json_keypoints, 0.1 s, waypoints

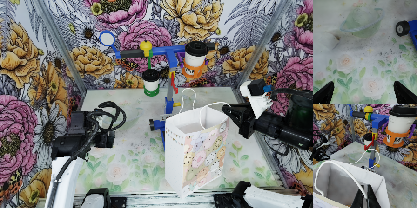R 181 -152 480, 71 61 -34, 65 -76 0, 7. L 234 296 236, 57 -8 -82, -14 -99 0, 94. Camera -109 72 860, 64 -2 -77, -3 -100 0
{"right": {"points": [94.7, -224.8, 521.2, 171.8, -141.3, 480.5, 189.3, -161.7, 480.4]}, "left": {"points": [166.1, 305.4, 334.6, 226.1, 239.8, 235.9, 241.9, 352.5, 236.3]}}

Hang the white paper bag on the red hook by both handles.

{"right": {"points": [96.0, -213.4, 537.5, 174.3, -131.0, 497.7, 188.4, -147.2, 497.6]}, "left": {"points": [167.0, 305.2, 335.2, 226.4, 239.6, 236.1, 242.1, 352.7, 236.4]}}
